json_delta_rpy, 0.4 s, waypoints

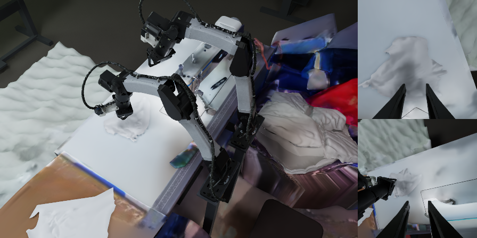R 420 -60 257, 45 4 -89, -24 -96 -16, 37. L 486 109 63, 22 -4 -97, 76 -61 20, 39. Camera -152 687 1097, 32 -52 -79, -85 -52 0

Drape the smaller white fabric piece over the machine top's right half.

{"right": {"position": {"x": 22.2, "y": 33.0, "z": -74.4}, "rotation": {"roll": -0.1, "pitch": 8.1, "yaw": -13.0}, "grip": 0.38}, "left": {"position": {"x": -31.9, "y": 20.0, "z": 29.7}, "rotation": {"roll": 6.4, "pitch": -7.7, "yaw": -48.0}, "grip": 0.43}}
